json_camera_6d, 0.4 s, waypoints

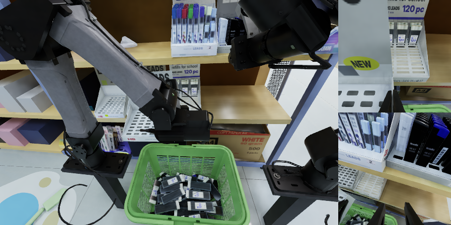R 179 -147 389, -7 -19 98, 97 -23 3, 30. L 22 -7 524, 15 -29 95, 99 -2 -16, 3. Camera 405, -8 -79 -61
{"right": {"position": [0.179, -0.147, 0.389], "rotation": [-0.220, -0.954, -0.204, 0.973, -0.230, 0.028], "gripper": 0.030}, "left": {"position": [0.022, -0.007, 0.524], "rotation": [-0.061, -0.958, -0.279, 0.987, -0.015, -0.163], "gripper": 0.003}}

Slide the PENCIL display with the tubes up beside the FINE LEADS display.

{"right": {"position": [0.208, -0.182, 0.336], "rotation": [-0.271, -0.930, -0.249, 0.941, -0.310, 0.135], "gripper": 0.030}, "left": {"position": [0.090, 0.010, 0.520], "rotation": [0.023, -0.963, -0.267, 0.994, 0.052, -0.100], "gripper": 0.001}}
